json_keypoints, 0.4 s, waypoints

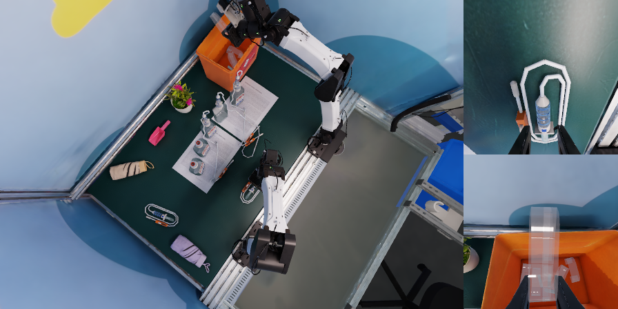R 585 -297 294, 80 0 -61, 1 -100 1, 22. L 132 71 47, 0 13 -99, -100 2 0, 29. Camera 211 167 941, 11 -14 -98, -80 -60 0
{"right": {"points": [489.7, -297.7, 366.6, 585.1, -276.4, 293.9, 585.5, -318.4, 294.2]}, "left": {"points": [132.3, 56.4, 166.4, 108.1, 72.0, 47.4, 156.9, 71.0, 47.3]}}

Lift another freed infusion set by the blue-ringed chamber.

{"right": {"points": [488.9, -297.8, 369.7, 584.5, -267.6, 297.2, 585.0, -327.2, 297.7]}, "left": {"points": [134.0, 56.5, 127.9, 109.5, 71.6, 8.9, 157.9, 72.0, 8.8]}}
